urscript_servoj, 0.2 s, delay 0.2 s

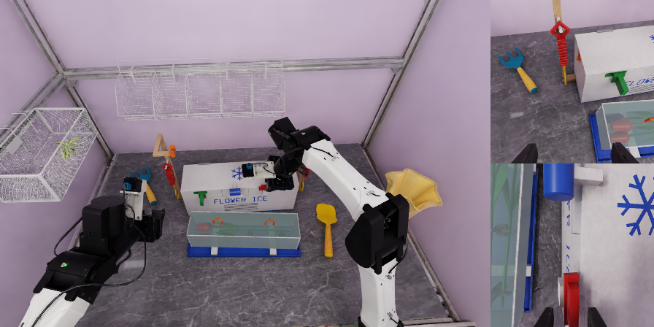R joints 24 119 119 -73 -13 -68, 408 -84 181, 17 33 -93, 98 3 19, 29. L joints -13 50 51 -35 -4 -3, 290 242 246, 81 -13 -57, -16 -99 0, 60. Camera -62 11 809, 67 -3 -74, -5 -100 -1
servoj([0.4215, 2.0810, 2.0826, -1.2820, -0.2288, -1.1870]) # right
rq_move(174) # right
servoj([-0.2288, 0.8788, 0.8923, -0.6147, -0.0615, -0.0524]) # left
rq_move(90) # left

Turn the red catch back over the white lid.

servoj([0.4391, 2.0831, 2.0563, -1.2339, -0.2189, -1.1636]) # right
rq_move(171) # right
